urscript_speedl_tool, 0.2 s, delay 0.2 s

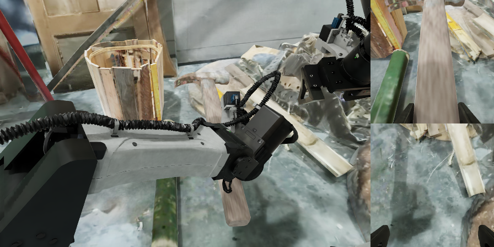R 277 267 385, -5 90 44, 100 0 10, 94. L 76 391 414, -10 45 89, 99 8 7, 47. Camera 581, -2 65 76, 100 3 0

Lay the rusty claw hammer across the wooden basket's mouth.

speedl(in_tool([0.000, 0.000, 0.000, 0.00, 0.00, 0.00]), a=5) # right
rq_move(0) # right
speedl(in_tool([0.181, -0.077, 0.076, -0.05, -0.01, 0.01]), a=5) # left
rq_move(251) # left
